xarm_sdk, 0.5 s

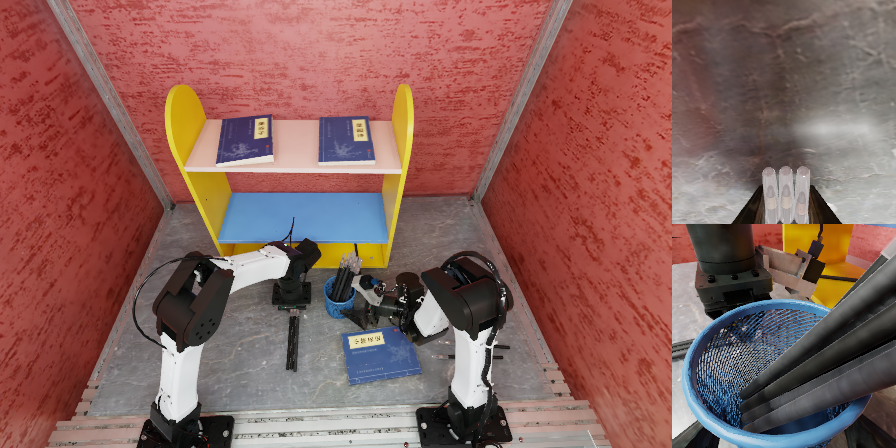R 300 -69 52, 34 90 -28, 93 -36 -2, 79. L 299 85 13, -2 1 -100, 0 -100 -1, 28. Camera -125 -22 855, 66 -2 -75, -3 -100 0
right.set_servo_cartesian([300.4, -68.8, 52.2, -176.5, -73.9, 65.4])
right.set_gripper_position(721)
left.set_servo_cartesian([299.3, 85.0, 13.4, -179.3, 1.1, -0.1])
left.set_gripper_position(257)

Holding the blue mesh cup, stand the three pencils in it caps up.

right.set_servo_cartesian([300.6, -68.7, 52.2, -176.4, -73.9, 65.4])
right.set_gripper_position(679)
left.set_servo_cartesian([297.4, 84.4, 63.9, -179.2, 1.2, -0.1])
left.set_gripper_position(217)
